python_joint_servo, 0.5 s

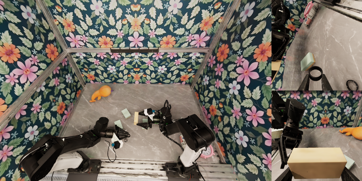R joints 22 100 29 65 -65 -5, 261 -34 156, 4 100 -5, 100 -4 -2, 75. L joints -33 73 15 24 47 84, 171 48 98, 8 -92 -39, -56 28 -78, 21. Camera -103 -46 853, 67 5 -74, 4 -100 -3
right.servo_j([0.387, 1.753, 0.504, 1.134, -1.143, -0.085])
right.gripper.move(0.075)
left.servo_j([-0.575, 1.281, 0.270, 0.415, 0.824, 1.460])
left.gripper.move(0.021)

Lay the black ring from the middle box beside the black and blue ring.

right.gripper.move(0.072)
left.servo_j([-0.687, 1.311, 0.216, 0.254, 0.691, 1.211])
left.gripper.move(0.017)
